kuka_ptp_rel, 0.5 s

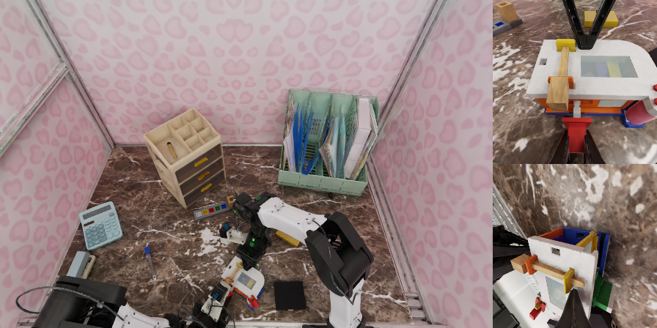R joints 42 108 74 -65 -27 -18, 179 -46 77, -41 25 -88, 74 -48 -48, 0. L joints -96 94 21 20 -51 -46, 98 17 35, 73 -46 -50, -54 -84 -1, 15. Camera -103 -57 912, 63 2 -77, 1 -100 -1

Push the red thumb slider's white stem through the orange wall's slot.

R: PTP_REL {A1 0.02, A2 -0.01, A3 0.14, A4 -0.19, A5 0.07, A6 0.04}
L: PTP_REL {A1 1.12, A2 0.95, A3 0.12, A4 1.91, A5 0.71, A6 1.38}
L: GRIP(0.0)
